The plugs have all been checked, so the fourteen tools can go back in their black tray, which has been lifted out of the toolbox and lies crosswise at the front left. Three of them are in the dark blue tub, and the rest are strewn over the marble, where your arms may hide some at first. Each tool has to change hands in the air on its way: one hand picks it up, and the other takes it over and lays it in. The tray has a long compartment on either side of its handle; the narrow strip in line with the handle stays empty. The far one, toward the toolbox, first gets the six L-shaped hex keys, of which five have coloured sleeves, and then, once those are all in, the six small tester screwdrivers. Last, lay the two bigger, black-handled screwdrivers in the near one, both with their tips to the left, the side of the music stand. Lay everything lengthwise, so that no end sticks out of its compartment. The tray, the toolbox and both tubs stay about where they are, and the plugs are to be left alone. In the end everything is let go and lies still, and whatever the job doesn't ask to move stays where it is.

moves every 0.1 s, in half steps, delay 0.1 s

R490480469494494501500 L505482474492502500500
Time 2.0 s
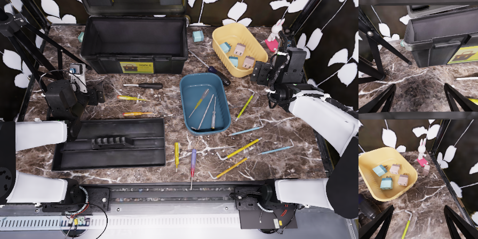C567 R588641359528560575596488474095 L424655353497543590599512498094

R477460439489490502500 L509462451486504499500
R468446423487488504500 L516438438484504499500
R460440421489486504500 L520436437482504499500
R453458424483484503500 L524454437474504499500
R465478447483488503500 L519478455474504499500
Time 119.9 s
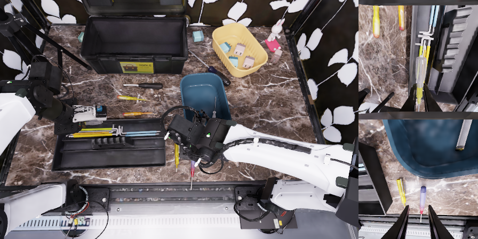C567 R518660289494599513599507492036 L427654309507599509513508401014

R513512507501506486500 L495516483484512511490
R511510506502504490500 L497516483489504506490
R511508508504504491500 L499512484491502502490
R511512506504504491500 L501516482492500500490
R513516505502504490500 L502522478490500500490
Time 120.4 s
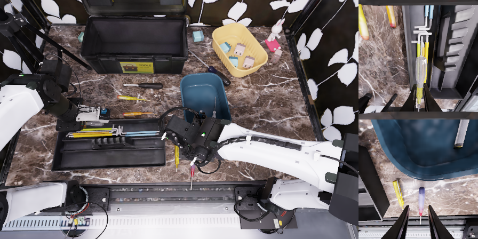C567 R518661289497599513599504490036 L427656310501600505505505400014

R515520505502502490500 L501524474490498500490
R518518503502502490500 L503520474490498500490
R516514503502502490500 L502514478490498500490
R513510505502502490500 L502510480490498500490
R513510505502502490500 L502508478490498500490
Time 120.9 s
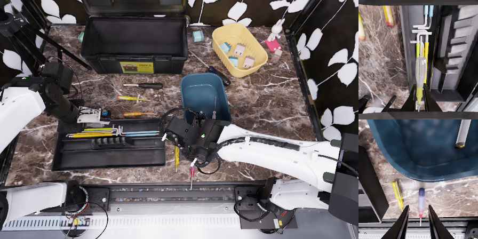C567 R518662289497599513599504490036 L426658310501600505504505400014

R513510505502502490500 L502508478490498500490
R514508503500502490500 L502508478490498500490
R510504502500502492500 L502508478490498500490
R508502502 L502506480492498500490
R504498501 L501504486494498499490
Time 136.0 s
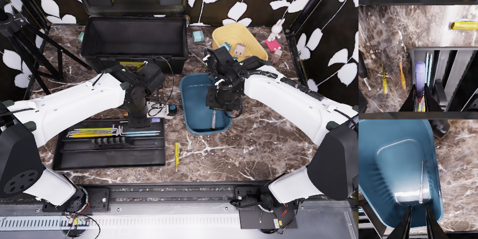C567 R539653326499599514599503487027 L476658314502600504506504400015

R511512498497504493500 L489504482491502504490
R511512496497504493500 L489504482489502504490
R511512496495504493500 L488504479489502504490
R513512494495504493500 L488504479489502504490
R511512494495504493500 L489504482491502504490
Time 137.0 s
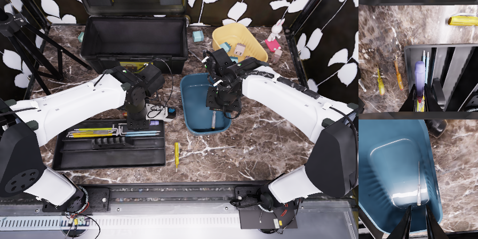C567 R540655327502599514599500485027 L475659312500600501505501400015

hold
hold
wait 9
R495528505 L503518505
R490558512 L507538507
R489566514 L505544507
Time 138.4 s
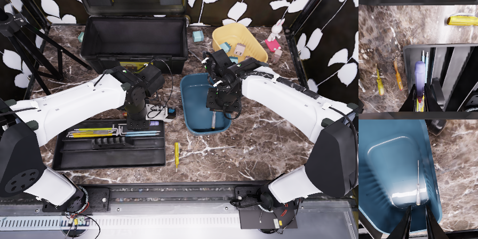C567 R541656326503599513599499485027 L475659312500600500505500400015

R489562514 L502554502
R491550513507500505500 L498552500
R492540511507500505500 L498544498
R494536511505500505500 L496536497
R491528513505500505500 L498526500
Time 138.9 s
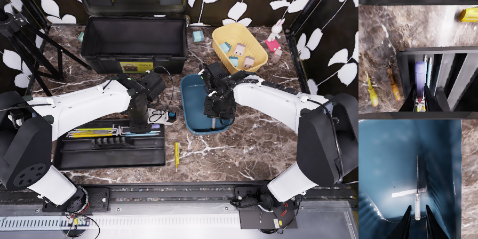C567 R541668325504599511599498485027 L475667312500600500505500400015

R492524511505500505500 L498522500
R494520509 L498518498
R495518507 L496514497
R495514507 L495512495
R495508507 L495512495
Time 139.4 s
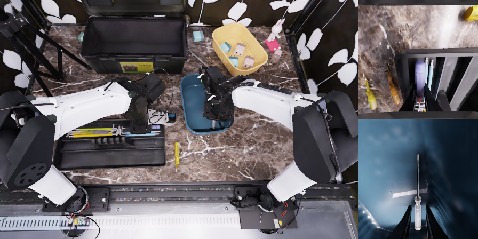C567 R541672325503599512599499485027 L475669312501600501505501400015

R495506505 L495512495
R497504506 L495510495
R497506504 L496506497
R497504504
R498504502
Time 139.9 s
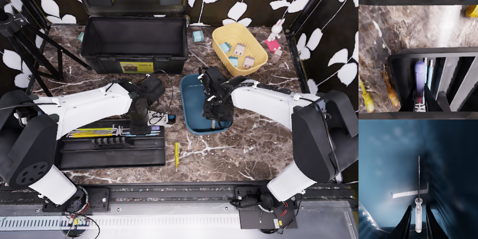C567 R540672326503599513599499485027 L475670312500600500505500400015

R498504502
R498504502500500500473 L498500500500498500514
R498504502500500500473 L498500500500498500509
R502504498498500500489 L498500500500498500507
R503504496498500498490
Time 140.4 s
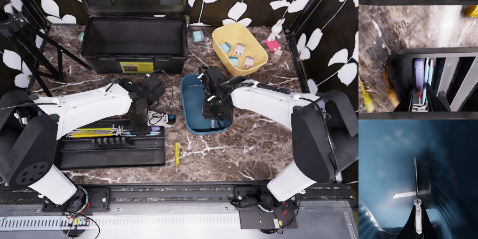C567 R540672327501599514599501485011 L475670312500600500505500400025

R503504496498500498490
R503504496
R505504497
R493476503500498502490 L506476503501496496500
R484450509501498506490 L511450506502490490500
R475432514508496520490 L518440512504480478500
R468420520516492534490 L522434514508472467500
R469414514522490543490 L516436513511464461500
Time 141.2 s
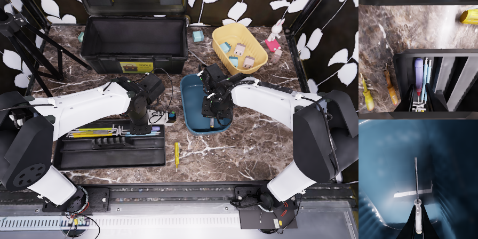C567 R538670327499599513599503486011 L476667312504600500509500400024

R471408513526488548490 L513444509510462459500
R472412509527486548490 L511450504508462457539
R468414508527484550490 L515450507507462454539
R464414505529482550490 L517446507507464451521
R462410507531482551490 L519444510507464451500
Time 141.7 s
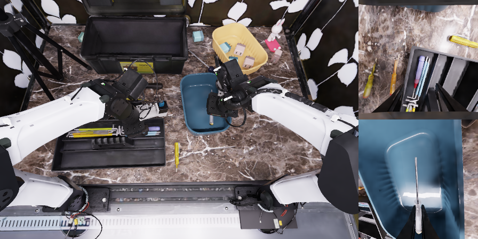C567 R535659326474594522596528492011 L475660311525597507531499405062

R460408507531480551490 L522442512506466448500
R458406508533480551490 L524440515506468446500
R456406508533478551490 L526438515504470446500
R456406506535478551490 L526436515505472444500
R455404504535476551490 L530432516503476443500
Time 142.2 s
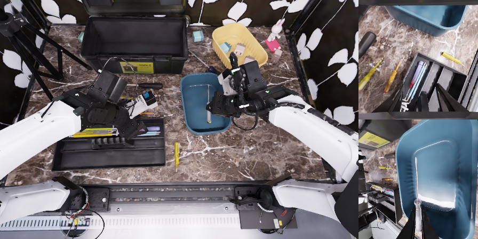C567 R531649324449582528585552504011 L476653310547587516549489414062

R453402501537476552490 L530430516503478442500
R451398501539474552490 L532426516503480442500
R451396499539474550490 L532424514503482440500
R451394499541472551490 L534420515501484439500
R454394497541472551490 L535418517502488437500
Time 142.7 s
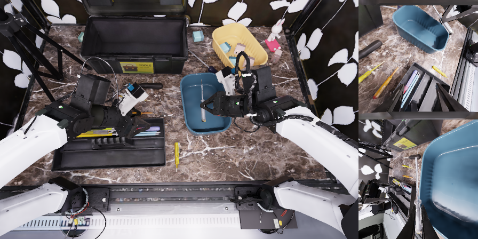C567 R524641322427562529568570520011 L479645311568569522556470422062

R454394495541472551490 L537414517502490437500
R454392493541472551490 L540412516502492437500
R452390493544472549490 L542408512502498435500
R453388491544472549490 L542404512502502435500
R453390489546470549490 L545400511502506435500
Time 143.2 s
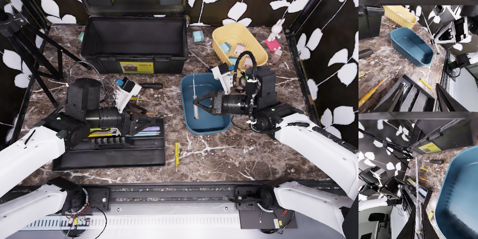C567 R517632321411539526546581537011 L485638311586546524548447430062

R450394484544468547490 L545400511504510438500
R448400482544466545490 L546404507503514440500
R451400480545466543490 L547406501503520440500
R457408482547468544490 L547412497505526442500
R461416482547468542490 L546418493509532445500
